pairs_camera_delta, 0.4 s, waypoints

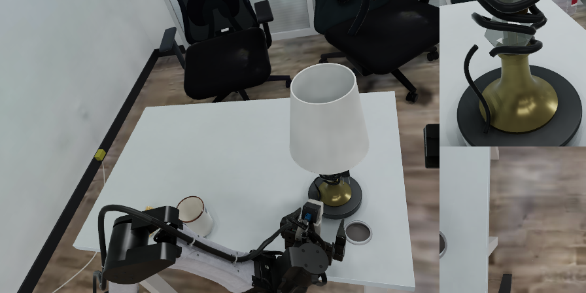R 388 15 548, 35 24 91, 93 -1 -35, 92. L 225 163 788, 49 -57 66, 86 20 -46, 91. Camera 805, -29 -65 -70

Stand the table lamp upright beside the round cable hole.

R: position x=+0 y=+0 z=+0 | L: position x=-5 y=-5 z=-7 rotation rx=-0.3 ry=+1.5 rz=-1.9 grip=+1
